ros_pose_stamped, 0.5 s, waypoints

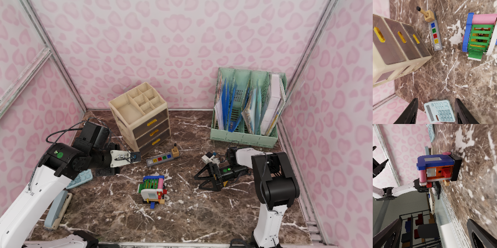R 242 -99 118, -24 95 -22, 0 -23 -97, 95. L 257 193 268, 47 -19 -86, -88 -8 -46, 50. Camera -103 -57 912, 63 2 -77, 1 -100 -1
right_pose: {position: {x: 0.2420, y: -0.0986, z: 0.1179}, orientation: {x: -0.777, y: -0.074, z: 0.097, w: 0.618}}
right_gripper: {position: 0.0951}
left_pose: {position: {x: 0.2570, y: 0.1933, z: 0.2684}, orientation: {x: -0.694, y: 0.672, z: -0.240, w: 0.099}}
left_gripper: {position: 0.0498}

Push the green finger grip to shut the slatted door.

right_pose: {position: {x: 0.2418, y: -0.0987, z: 0.1180}, orientation: {x: -0.777, y: -0.074, z: 0.097, w: 0.618}}
right_gripper: {position: 0.0958}
left_pose: {position: {x: 0.2189, y: 0.2441, z: 0.1274}, orientation: {x: -0.647, y: 0.719, z: -0.252, w: 0.020}}
left_gripper: {position: 0.0503}
